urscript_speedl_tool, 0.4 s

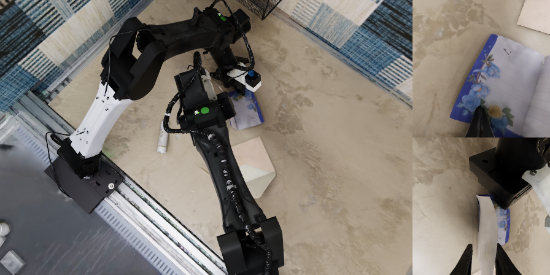R 51 690 244, 37 82 44, 84 -50 23, 27. L 111 757 317, 47 73 -50, -73 0 -69, 0. Camera 771, 1 98 22, 100 -1 0

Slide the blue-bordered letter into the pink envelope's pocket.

speedl(in_tool([0.003, -0.005, -0.003, 0.11, 0.01, 0.04]), a=5) # right
rq_move(255) # right
speedl(in_tool([0.043, 0.006, -0.102, -0.01, -0.02, -0.01]), a=5) # left
rq_move(255) # left
